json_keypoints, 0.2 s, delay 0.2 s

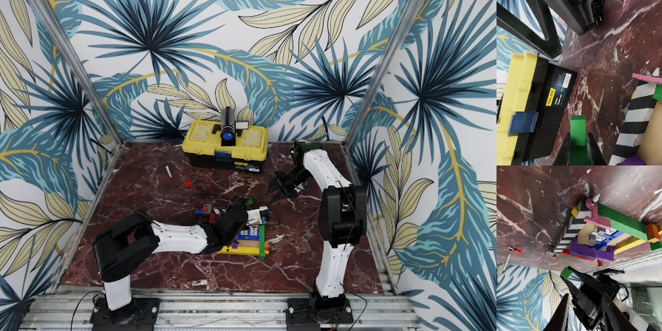R 337 -155 149, -19 64 -74, -92 -38 -9, 29. L 329 -68 111, 84 -35 -41, -50 -26 -82, 14. Camera -109 -63 898, 62 -1 -79, 0 -100 2
{"right": {"points": [360.1, -231.5, 238.7, 359.5, -145.5, 151.5, 314.6, -164.0, 147.2]}, "left": {"points": [228.1, -26.3, 159.5, 320.7, -72.4, 96.3, 338.1, -63.5, 124.7]}}

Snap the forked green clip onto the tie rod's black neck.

{"right": {"points": [376.0, -221.6, 208.3, 363.4, -128.9, 129.1, 316.7, -137.6, 141.7]}, "left": {"points": [228.1, -26.3, 159.5, 324.3, -70.6, 102.1, 334.5, -65.3, 118.9]}}
